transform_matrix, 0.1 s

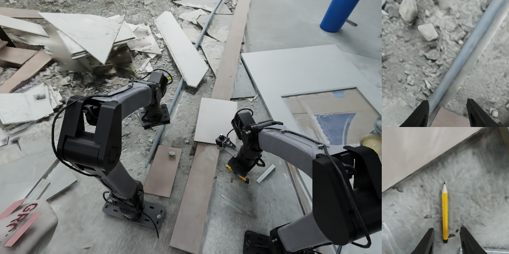R 220 -80 29, 4 7 -100, 87 -48 0, 35. L 310 257 63, 23 11 -97, 52 -85 3, 50. Camera -128 -5 709, 57 16 -80, 27 -96 -1
right matrix: 0.484 0.875 0.036 0.220 0.872 -0.485 0.072 -0.080 0.080 -0.004 -0.997 0.029; gripper: 0.035
left matrix: 0.819 0.525 0.232 0.310 0.514 -0.851 0.109 0.257 0.255 0.031 -0.967 0.063; gripper: 0.050

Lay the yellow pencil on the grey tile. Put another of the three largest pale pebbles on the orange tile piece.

right matrix: 0.484 0.875 0.035 0.220 0.872 -0.485 0.071 -0.080 0.079 -0.004 -0.997 0.029; gripper: 0.034
left matrix: 0.719 0.686 0.112 0.330 0.685 -0.727 0.050 0.281 0.116 0.041 -0.992 0.062; gripper: 0.051
